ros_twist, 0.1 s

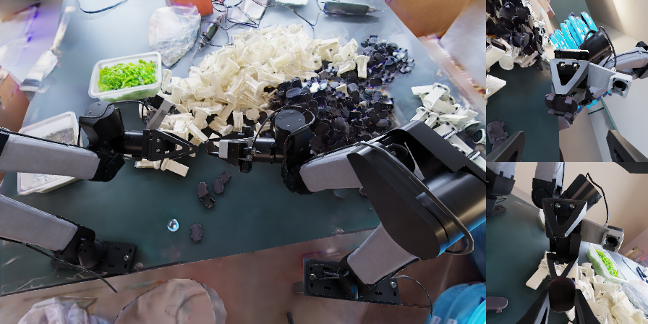R 245 24 158, 5 100 -8, 83 0 56, 27. L 237 82 161, 0 -100 -5, -52 -4 85, 82. Camera -50 -91 632, 48 8 -87, 9 -99 -4

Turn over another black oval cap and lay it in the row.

right_twist: {linear: {x: 0.000, y: 0.001, z: 0.004}, angular: {x: 0.02, y: 0.01, z: -0.02}}
right_gripper: {position: 0.017}
left_twist: {linear: {x: -0.002, y: 0.005, z: 0.016}, angular: {x: -0.03, y: -0.05, z: 0.02}}
left_gripper: {position: 0.083}
